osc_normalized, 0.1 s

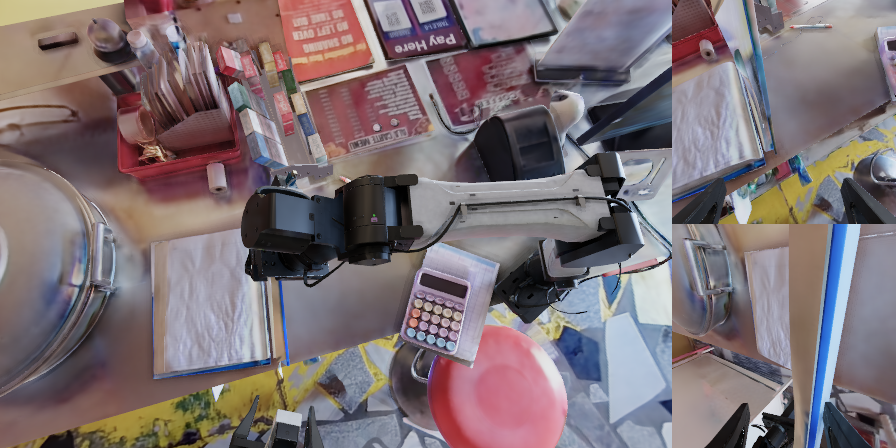R 302 28 361, 30 52 -80, -41 -69 -60, 55. L 122 139 286, 61 -56 -55, -75 -63 -19, 84. Camera 154 4 910, 24 -18 -95, -62 -79 -1

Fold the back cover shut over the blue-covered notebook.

[0.000, 0.000, 0.000, 0.000, 0.000, 0.000, -0.16, -0.014, -0.019, 0.005, -0.009, -0.013, -0.005, -0.79]
